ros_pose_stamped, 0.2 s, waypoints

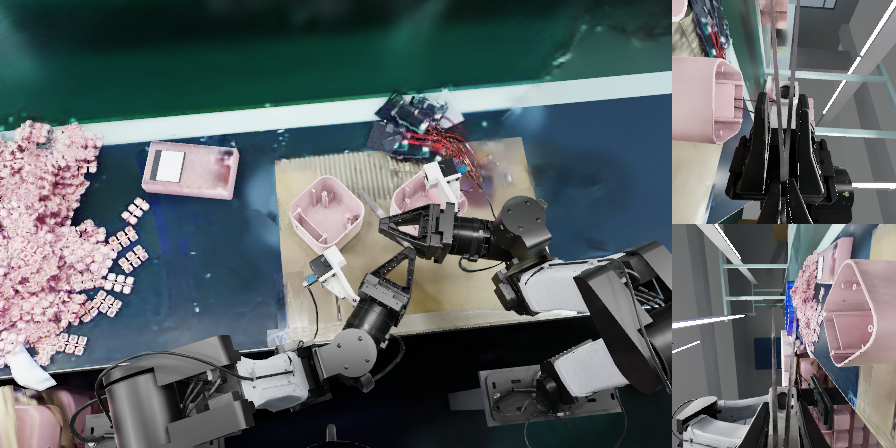R 253 -73 151, 25 97 -3, -2 -3 -100, 21. L 204 -96 155, 80 -60 -2, 6 3 100, 6. Camera 1 29 958, 31 -3 -95, -11 -99 0
right_pose: {position: {x: 0.2529, y: -0.0734, z: 0.1512}, orientation: {x: -0.713, y: 0.093, z: -0.085, w: 0.689}}
right_gripper: {position: 0.0214}
left_pose: {position: {x: 0.2040, y: -0.0964, z: 0.1555}, orientation: {x: 0.630, y: 0.339, z: 0.292, w: 0.634}}
left_gripper: {position: 0.0057}

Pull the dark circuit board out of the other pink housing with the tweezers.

right_pose: {position: {x: 0.2587, y: -0.0720, z: 0.1524}, orientation: {x: -0.712, y: 0.094, z: -0.091, w: 0.689}}
right_gripper: {position: 0.0000}
left_pose: {position: {x: 0.2041, y: -0.0963, z: 0.1550}, orientation: {x: 0.630, y: 0.339, z: 0.292, w: 0.634}}
left_gripper: {position: 0.0012}
